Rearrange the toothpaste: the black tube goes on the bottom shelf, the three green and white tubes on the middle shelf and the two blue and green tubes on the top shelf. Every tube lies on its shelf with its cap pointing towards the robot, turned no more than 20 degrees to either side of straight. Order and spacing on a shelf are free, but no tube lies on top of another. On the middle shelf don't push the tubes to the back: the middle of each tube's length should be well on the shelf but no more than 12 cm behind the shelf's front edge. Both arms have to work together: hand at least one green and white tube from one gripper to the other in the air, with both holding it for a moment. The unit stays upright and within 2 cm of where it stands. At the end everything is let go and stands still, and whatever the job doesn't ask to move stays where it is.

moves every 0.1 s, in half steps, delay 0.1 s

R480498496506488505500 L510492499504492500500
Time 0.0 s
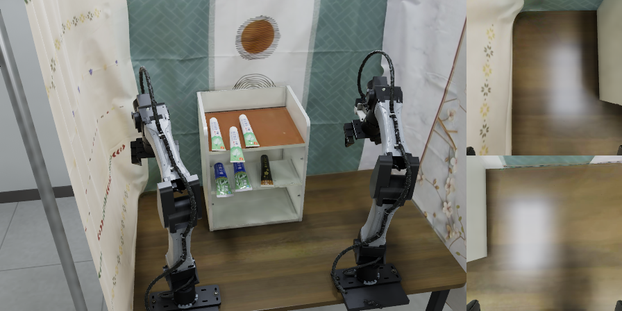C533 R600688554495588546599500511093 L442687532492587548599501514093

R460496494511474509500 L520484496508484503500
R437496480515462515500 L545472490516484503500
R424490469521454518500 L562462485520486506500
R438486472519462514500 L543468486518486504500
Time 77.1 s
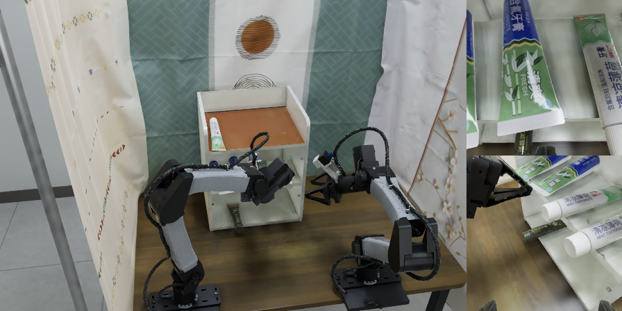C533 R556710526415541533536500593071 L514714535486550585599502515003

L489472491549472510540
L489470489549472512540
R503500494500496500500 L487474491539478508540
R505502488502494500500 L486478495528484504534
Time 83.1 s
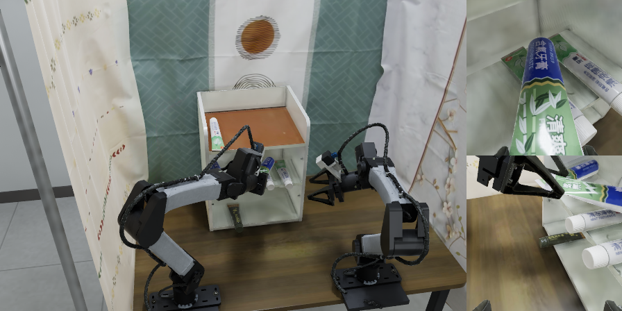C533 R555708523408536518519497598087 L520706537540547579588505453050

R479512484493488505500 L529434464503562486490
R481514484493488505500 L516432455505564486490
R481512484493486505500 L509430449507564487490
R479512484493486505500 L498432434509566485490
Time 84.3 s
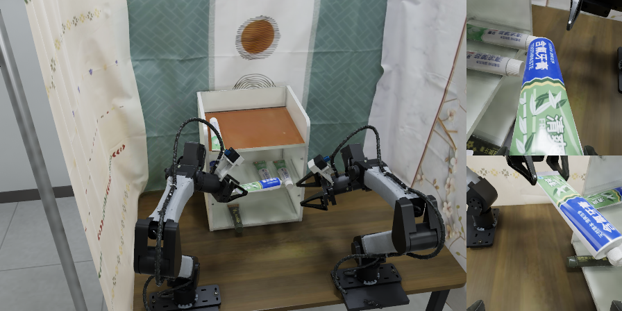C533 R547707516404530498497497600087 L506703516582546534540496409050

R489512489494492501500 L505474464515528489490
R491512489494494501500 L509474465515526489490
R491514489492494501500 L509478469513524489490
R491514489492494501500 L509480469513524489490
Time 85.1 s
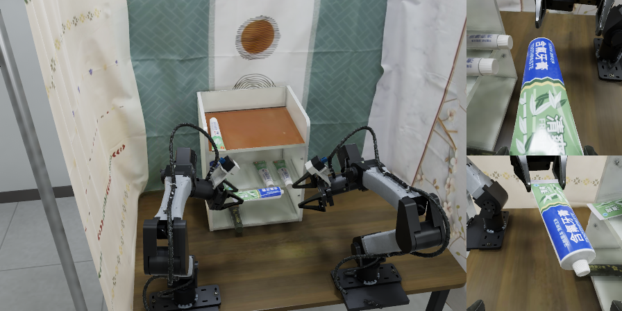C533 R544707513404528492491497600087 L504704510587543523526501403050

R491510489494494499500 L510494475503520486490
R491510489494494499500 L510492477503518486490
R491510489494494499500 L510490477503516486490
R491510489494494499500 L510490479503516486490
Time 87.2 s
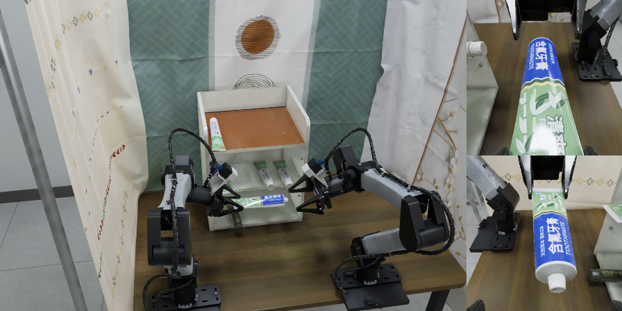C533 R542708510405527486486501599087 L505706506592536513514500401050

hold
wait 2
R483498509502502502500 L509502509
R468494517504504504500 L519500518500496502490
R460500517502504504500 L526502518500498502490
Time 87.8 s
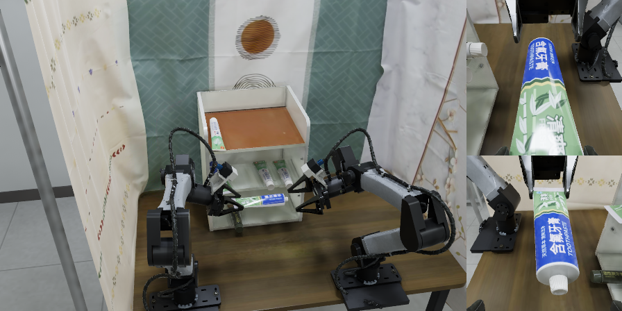C533 R540709510405526484484502599087 L506705506593536512513500401050

R462500519502508504500 L527508516
R468502517502510502500 L523518514498496504490
R472502518502510500500 L521524514497496506490
R478496516504510500500 L517524512497498506490
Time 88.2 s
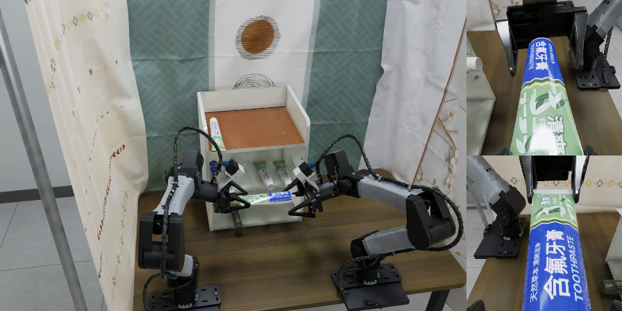C533 R535711509405525481482505598087 L511704506593535510511500401050

R483496515506508501500 L515524509499500506490
R491500515504508500474 L509524511
R495500516504508500474 L503526510499496506490
R497500516504508498487 L499524512499494506490
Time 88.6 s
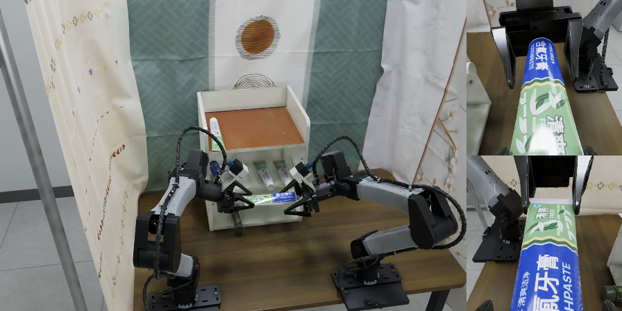C533 R533710508405524482482505598062 L513704506593535508509499400050

R499500516504508498500 L499526510499496506490
R499500516506508499500 L499524510499496506490
R499498514506508499500 L499524510499496506490
R499498512504506498460 L497520508
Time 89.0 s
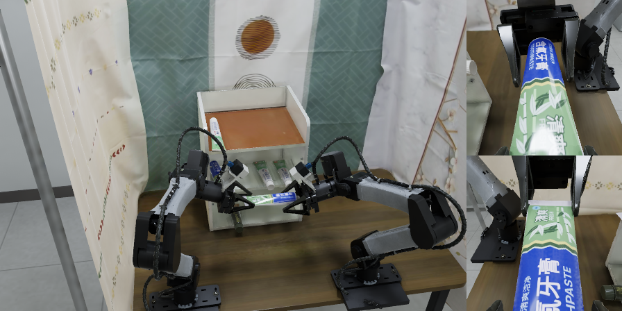C533 R533711509404525484484504599052 L513706507593536509510499401050

R499498508504504498460 L497512506
R499496506502502500460 L500506504
R500496504502502500463 L500504502
R500496504502502500463 L500504502
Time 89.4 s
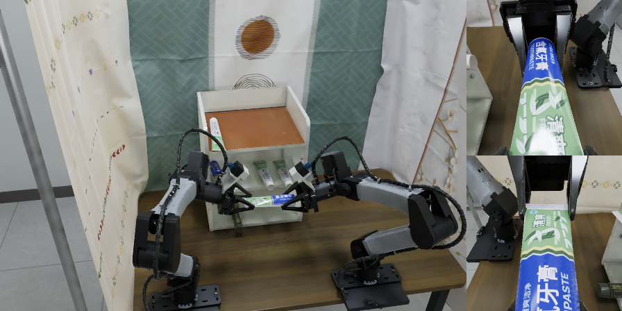C533 R533711510404525484485503599037 L513706507593536510511499401050

R500496504502502500463 L500504502
R500496504 L500504502
R500496504 L500504504
R500496504 L500504504502498502525
R500496504 L500504502502500500525
R500496504 L500504502502500500522
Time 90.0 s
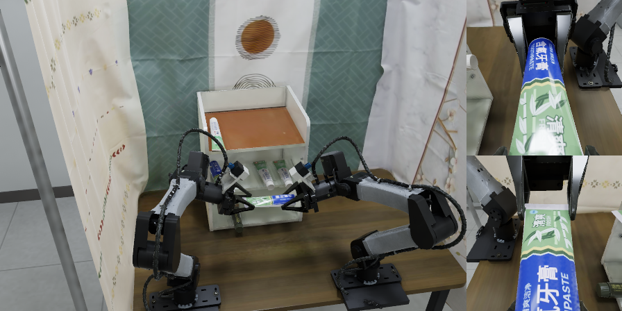C533 R533711510404526486486503599037 L513706508593536510511501401072

R498494500 L498506500
R498492498 L498504498
R498492498 L498502498
R498492498 L498502498
R513502491496494500490 L487506489494502501515
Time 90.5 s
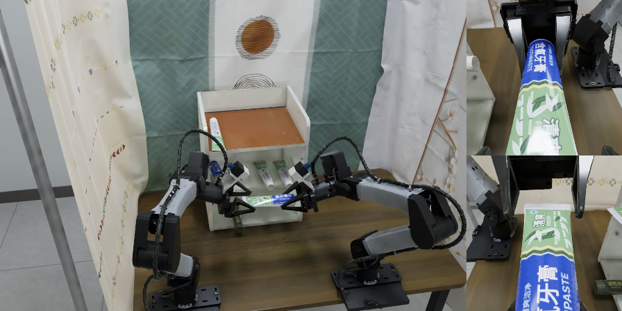C533 R533711511404526486487503599037 L513707507593536510511501401077

R525512484490492497490 L476510478490504503515
R536490501490506495490 L464498501492488505508
R539462517492522495490 L460478527493474507500
R527456514498518498490 L473468528500478504500
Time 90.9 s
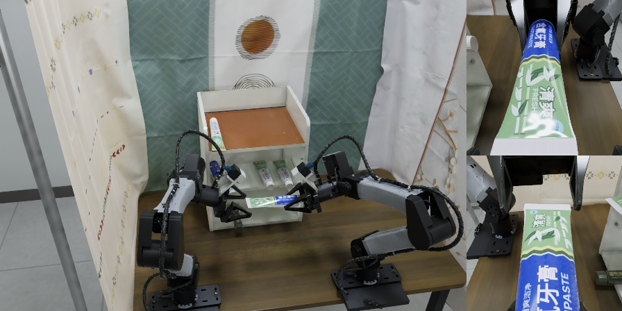C533 R537711513404528490492507599037 L509709508590540513517495402088

R521448514498522496490 L479468534499472506500
R517452518493526493490 L479472538495466508500
R520440524493536491490 L477470550497458510500
R522432528495540493490 L479466558499454510500
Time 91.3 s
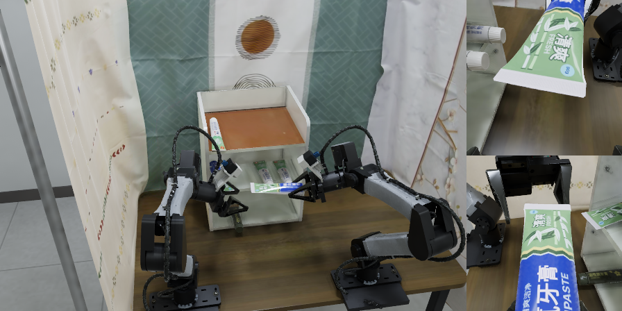C533 R540698515404528504505504600037 L505707513585546527533494406088

R522430528495542493490 L483466561499452510500
R519438530493544493490 L487466561499450508500
R519442530493544493490 L489466561501450506500
R521446532492544495490 L488466563503448506500
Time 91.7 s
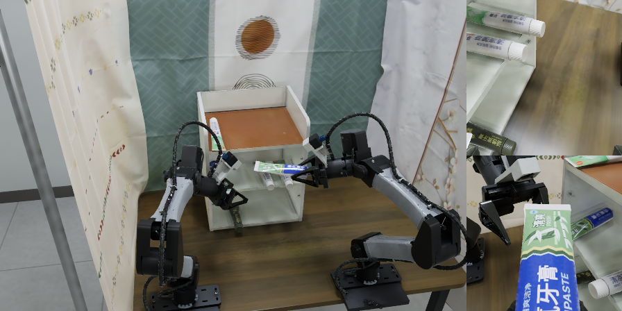C533 R542687518406528520521502598037 L504706519576551540550493414088

R523446538494546495490 L488464563506446505500
R523446540496546498490 L490462565506446505500
R518450546496546498490 L492460568508444503493
R517456554496548496490 L494460568510444501493
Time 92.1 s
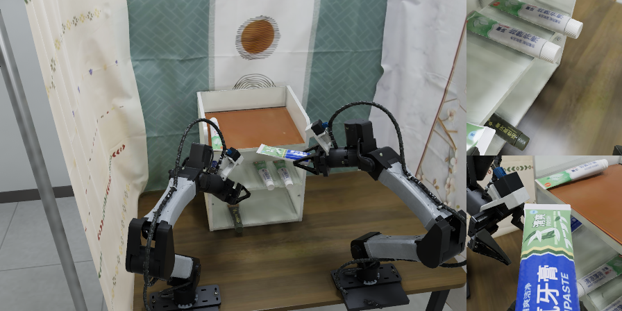C533 R544676522412528538541502591037 L504706525562556555569494428083

R515468562494548495490 L498462566510444501500
R514474564494548495490 L498464564510442501500
R512480563496548496490 L501460560512442499500
R511480561496548496490 L499456558514442497500
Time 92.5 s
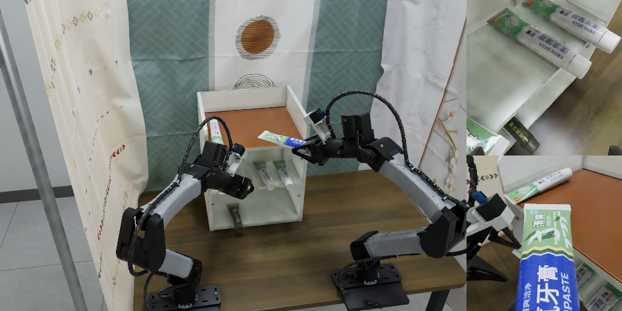C533 R543672528420531551555504584037 L507707530548560563581497441082

R511480559498548496490 L497456552516442495500
R513480559498548498490 L496448546519444494500
R513482559500548498490 L493450536521444494500
R511482557500548498490 L489454529521444494500
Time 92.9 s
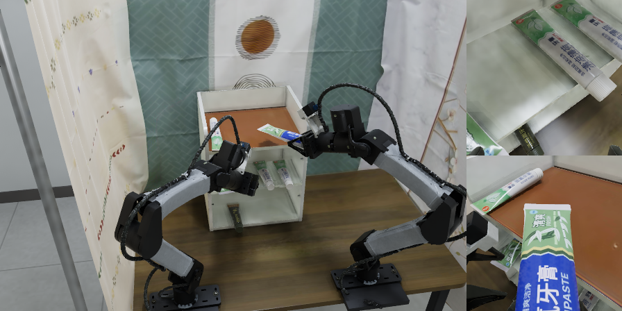C533 R542671535431535563569504573037 L509707534532560573591501460082

R509482553502546498490 L482460519523444494500
R510482551502546500490 L477464512523442492500
R506486547502544498490 L477468506523448492500
R502480540502540500490 L480476500519454494500
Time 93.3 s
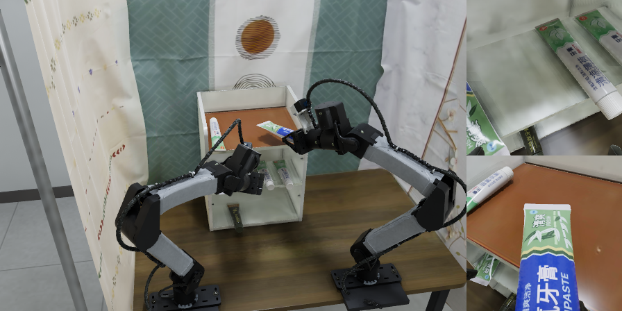C533 R539672542444540573580503560037 L509706534516555582598503479082

R505480535504534500490 L476482498516460495500
R509486533504532500490 L474484498516464497500
R513490529504532500490 L472486498516466497500
R510486527504530500490 L472490498516468497500
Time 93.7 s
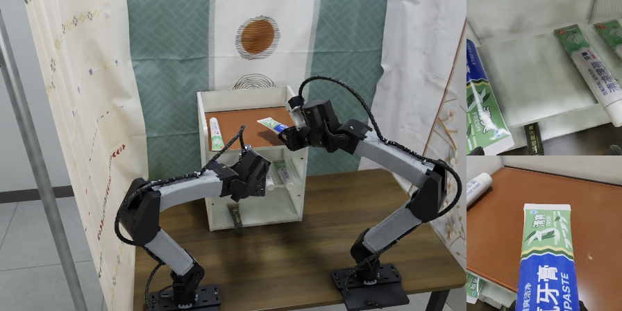C533 R537672546455541579587502549037 L508706532504550586600502494082

R508486527504528500490 L472496496514468499500
R510488525504528500490 L470500495514470501500
R510490523504528498490 L470502493512472503500
R510490523504526498490 L468504493512472503500
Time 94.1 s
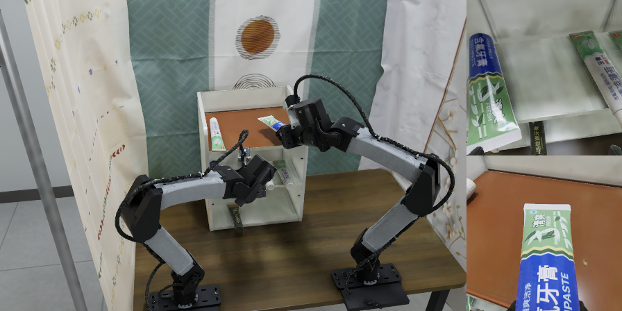C533 R536672548461541582591502542037 L506707531496548588600501504082

R510490523504526498490 L470502493514474501500
R512492523504526498490 L470504493514474503500
R510492521504526498490 L470504495514476503500
R510494521504526498490 L470504495514476503500
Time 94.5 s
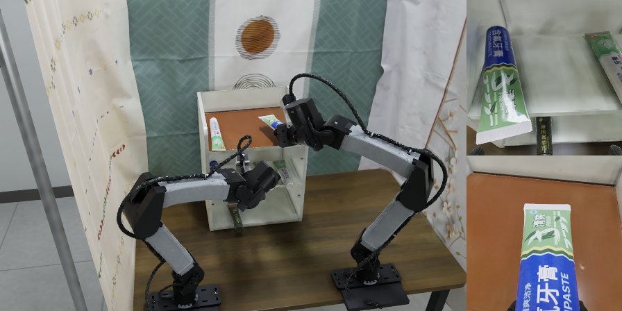C533 R535673551469542585594501534037 L504709529488545589599501513082

R510494521504526498490 L468502495514476503500
R512494519506524499490 L470502495514478503500
R512494519506524497490 L470502495514478505500
R510494519506522497490 L472504496513480507500
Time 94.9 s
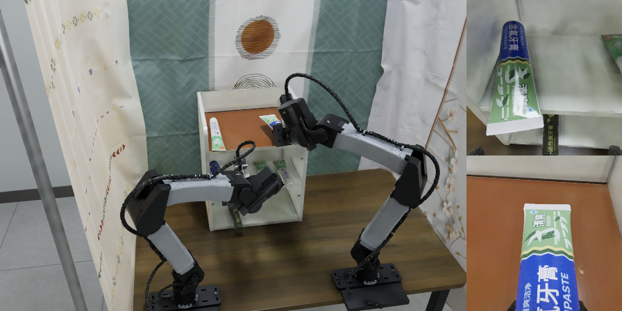C533 R534674553475542587596501527037 L502711529481542589598499521082

R509492517506520497490 L476502496513484507500
R509494517504520496490 L476500498513484507500
R511494515504520496490 L474500498513484507500
R511492515504518496490 L478498498513486507500
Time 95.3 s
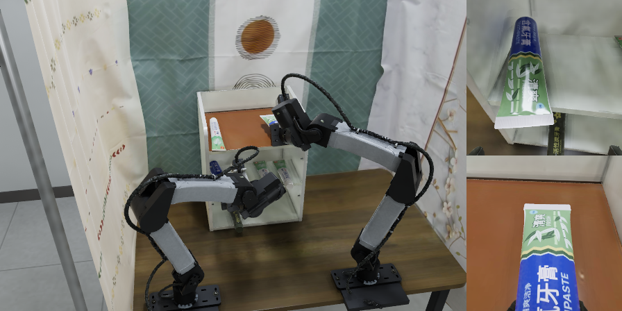C533 R533675555481543588598500521037 L500713528475540588596499528082

R513494509504514496490 L482496498511490509500
R513492507506512497490 L484490499509494509500
R514490505506510497490 L486488499509494509500
R514490505506510497490 L488488499507496509500
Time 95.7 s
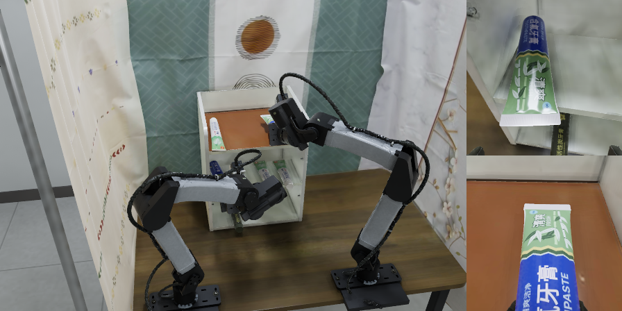C533 R533675556483543589598500519037 L499713528473539588595498530082

R514490505506510497490 L488488499507496509500
R514490505506510497490 L492490501505498507500
R512492505504508496490 L494494501504498504500
R508494503502506498490 L498496500
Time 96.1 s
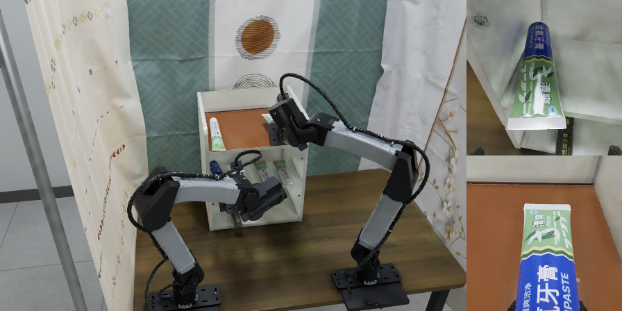C533 R534674556486541590599499516037 L498712528471535589595500531082

R504496502
hold
hold
hold
